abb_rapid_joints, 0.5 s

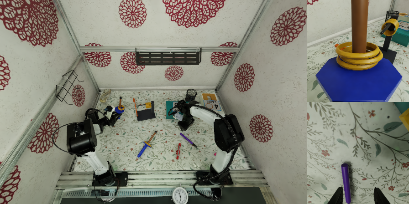R joints 24 107 77 -63 2 -16, 306 -172 72, 1 -5 -100, 65 -76 4, 40. L joints 22 103 39 31 63 30, 398 299 116, 69 -69 -24, -71 -71 -1, 19. Camera -127 54 885, 64 -1 -77, -1 -100 0
T_ROB_R: MoveAbsJ [23.7,107.3,76.9,-63.0,1.7,-15.9], vmax, fine, tool0;
T_ROB_R: g_MoveTo 40.2;
T_ROB_L: MoveAbsJ [21.5,103.5,39.3,30.7,62.7,30.4], vmax, fine, tool0;
T_ROB_L: g_MoveTo 18.9;

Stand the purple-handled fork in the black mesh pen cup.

T_ROB_R: MoveAbsJ [26.3,108.9,77.5,-68.8,0.9,-14.2], vmax, fine, tool0;
T_ROB_R: g_MoveTo 41.0;
T_ROB_L: g_MoveTo 0.0;
